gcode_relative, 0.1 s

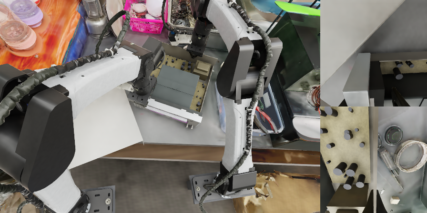R 497 -216 93, 11 -6 -99, 89 -44 13, 2. L 323 3 71, 13 -8 -99, 88 -45 15, 54. Camera 32 13 585, 43 -11 -89, -12 -99 6

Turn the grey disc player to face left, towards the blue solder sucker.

T1 G91 G1 X0.0 Y0.0 Z0.0 A0.0 B0.0 C0.0 S0.0
T2 G91 G1 X-0.3 Y0.0 Z0.0 A0.0 B0.0 C0.0 S53.6
